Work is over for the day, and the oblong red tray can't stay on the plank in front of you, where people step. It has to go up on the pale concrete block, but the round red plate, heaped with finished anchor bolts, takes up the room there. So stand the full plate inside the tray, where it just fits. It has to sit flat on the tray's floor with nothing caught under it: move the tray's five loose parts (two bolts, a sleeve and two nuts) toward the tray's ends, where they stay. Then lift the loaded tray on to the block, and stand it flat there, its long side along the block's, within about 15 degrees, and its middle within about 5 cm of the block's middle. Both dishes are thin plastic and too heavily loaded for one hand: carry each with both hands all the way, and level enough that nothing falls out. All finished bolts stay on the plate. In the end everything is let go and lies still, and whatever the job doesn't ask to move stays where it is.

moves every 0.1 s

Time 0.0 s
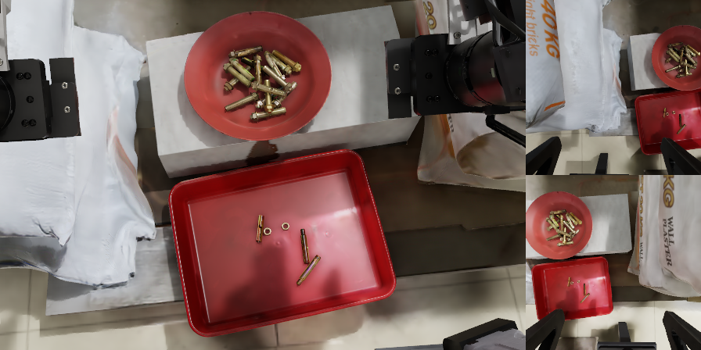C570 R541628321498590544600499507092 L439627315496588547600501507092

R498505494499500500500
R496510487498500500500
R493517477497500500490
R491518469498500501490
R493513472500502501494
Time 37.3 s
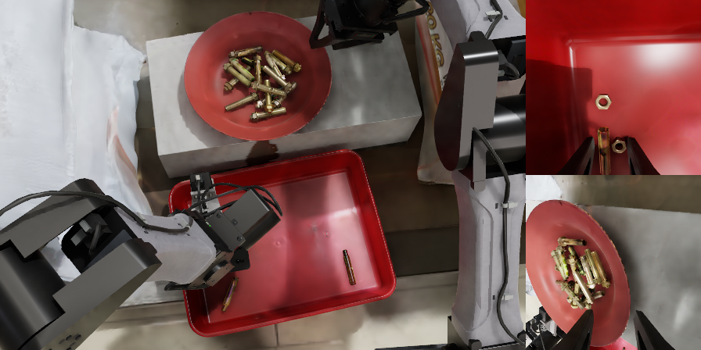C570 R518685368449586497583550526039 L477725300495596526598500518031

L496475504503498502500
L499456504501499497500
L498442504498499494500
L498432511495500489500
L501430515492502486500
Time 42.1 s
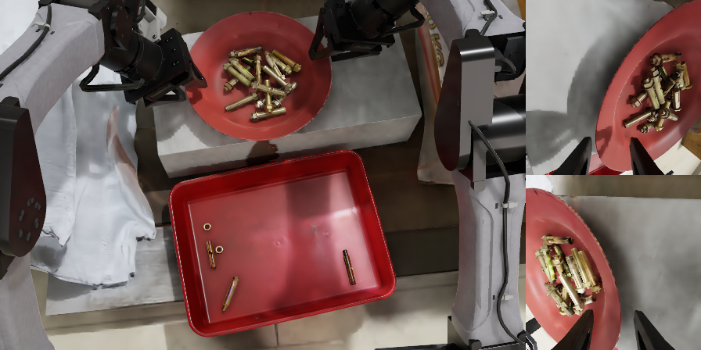C570 R518692367449586496583550524039 L471690352548587511583451526036

R496505499 L502513501
R495505499 L502512502
R495506499 L503513502
R494507498 L503515502
R495506497 L502514501
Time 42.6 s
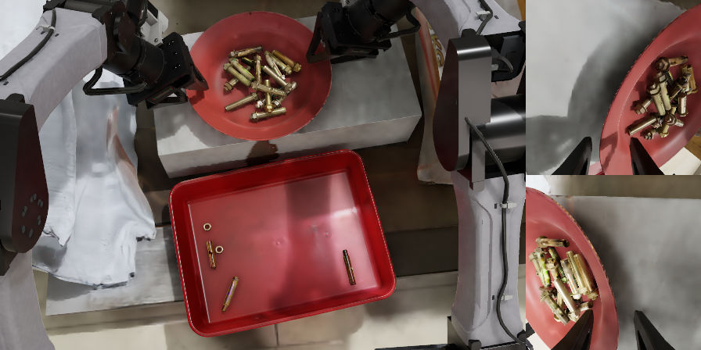C570 R517694367449586497583550525039 L471693353548587512583451526036

R496504497 L502511500
R497502498 L502508500
R498501498 L502506500
R498501498 L502506500
R498501497 L502506499
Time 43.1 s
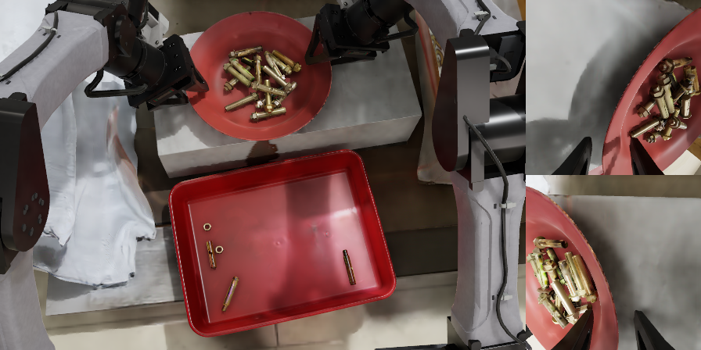C570 R517695367449586497583550525039 L471694353548587512583451526036

R498500498 L502505500
R498499498 L502503500
R499497500
R500497500
R501497501
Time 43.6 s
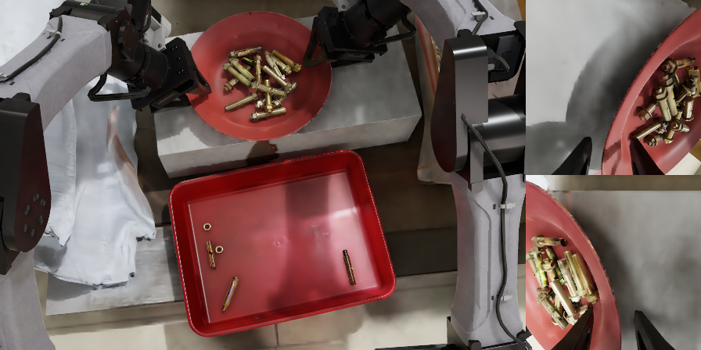C570 R516695366449586497583550525039 L472695353548587513583450526036

R501498501
hold
hold
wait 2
R501500500500500500462 L499499500500500500464
R501500500500500500462 L499499500500500500464
